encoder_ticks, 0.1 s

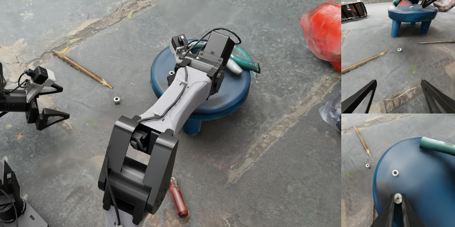R joints 16 121 106 -46 -28 -40, 475 50 134, 28 57 -77, 89 -45 -2, 15. L joints 55 93 37 -20 63 76, 264 294 58, 78 -42 -46, -48 -88 0, 92. Camera 13 -320 856, 43 38 -82, 66 -75 0
2229,3429,3252,1528,1732,1590,15,2674,3108,2470,1817,2761,2908,92

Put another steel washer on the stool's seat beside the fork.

2234,3416,3244,1533,1737,1593,34,2674,3108,2470,1817,2761,2908,92
